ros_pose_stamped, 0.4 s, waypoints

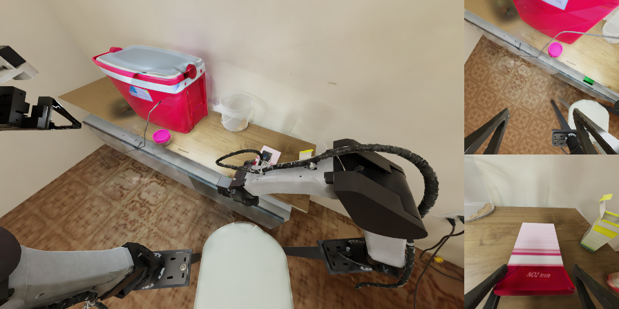R 302 -66 52, 77 -54 -34, -56 -83 5, 92. L 281 476 306, 48 0 -88, 0 -100 0, 93. Camera 38 92 511, 58 -5 -81, -5 -100 3
right_pose: {position: {x: 0.3015, y: -0.0663, z: 0.0522}, orientation: {x: 0.787, y: -0.223, z: 0.543, w: 0.188}}
right_gripper: {position: 0.0920}
left_pose: {position: {x: 0.2813, y: 0.4762, z: 0.3058}, orientation: {x: 0.969, y: 0.001, z: 0.248, w: 0.001}}
left_gripper: {position: 0.0932}

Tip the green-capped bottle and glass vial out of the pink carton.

right_pose: {position: {x: 0.3152, y: -0.0951, z: 0.1110}, orientation: {x: 0.912, y: -0.201, z: 0.342, w: 0.106}}
right_gripper: {position: 0.0931}
left_pose: {position: {x: 0.2812, y: 0.4760, z: 0.3060}, orientation: {x: 0.969, y: 0.001, z: 0.248, w: 0.001}}
